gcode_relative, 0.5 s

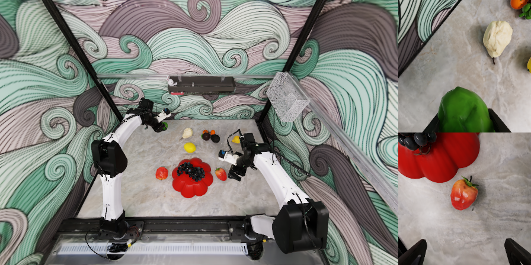R 254 -238 138, 15 26 -95, 90 -43 3, 93. L 544 174 152, 43 -34 -84, -76 -63 -14, 50. Camera -58 -62 799, 65 0 -76, 0 -100 0

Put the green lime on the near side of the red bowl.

T1 G91 G1 X0.0 Y0.0 Z0.0 A0.0 B0.0 C0.0 S93.3
T2 G91 G1 X-51.6 Y-23.4 Z1.7 A-0.1 B-0.1 C-10.2 S45.1
